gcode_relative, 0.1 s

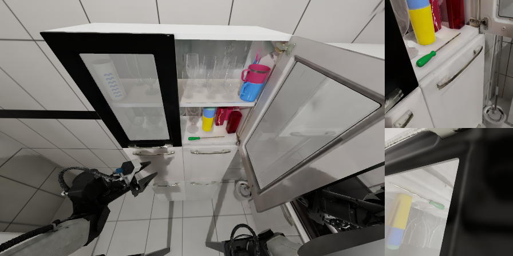R 145 -351 168, 61 39 -69, -69 69 -22, 0. L 275 113 133, 56 -81 -17, -83 -55 -11, 51. Camera 54 -21 582, 69 -9 -72, -11 -99 2

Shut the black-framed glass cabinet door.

T1 G91 G1 X4.7 Y15.1 Z1.3 A-0.7 B0.5 C2.9 S0.0
T2 G91 G1 X0.0 Y0.0 Z0.0 A0.0 B0.0 C0.0 S51.5
